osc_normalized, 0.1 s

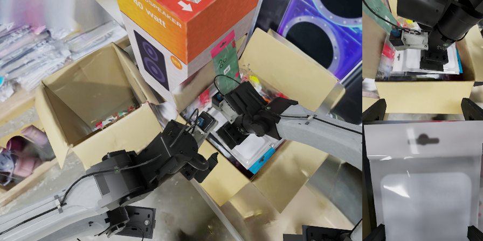R 295 4 461, 22 26 -94, 76 -65 0, 82. L 189 96 616, 58 -48 -65, -64 -77 0, 92. Camera -3 101 1200, 39 7 -92, 11 -99 -3

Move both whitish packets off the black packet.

[0.054, -0.079, 0.011, -0.008, 0.004, -0.002, -0.49, 0.000, 0.000, 0.000, 0.000, 0.000, 0.000, -1.00]
